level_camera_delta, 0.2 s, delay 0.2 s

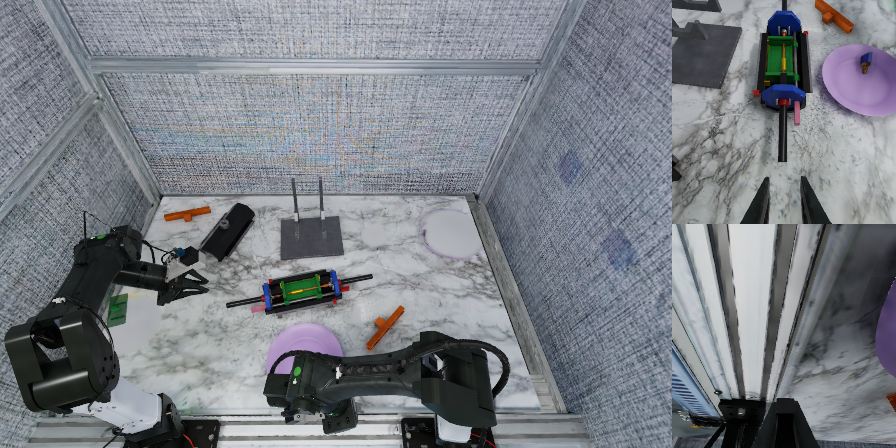R 30 832 171, 32 95 4, -16 2 99, 11. L -316 716 412, 73 66 18, 24 0 -97, 21. Camera 887, 0 76 65, 100 -1 0

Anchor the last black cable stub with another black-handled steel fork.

R472444605483510526489 L500500500500500500499
